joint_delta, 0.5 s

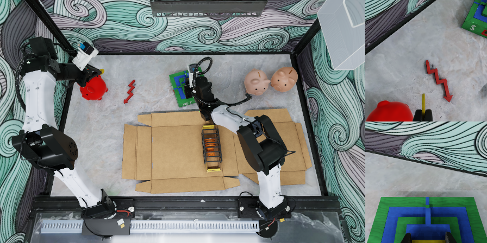R joints 31 128 80 21 11 6, 539 -24 98, 86 28 -42, 31 -95 -1, 30. L joints 17 122 119 -62 36 51, 501 345 209, 50 -48 -72, -69 -72 0, 2. Camera 39 10 893, 35 0 -94, 0 -100 0

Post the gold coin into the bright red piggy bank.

R501577481568498506470 L565621713338401500498
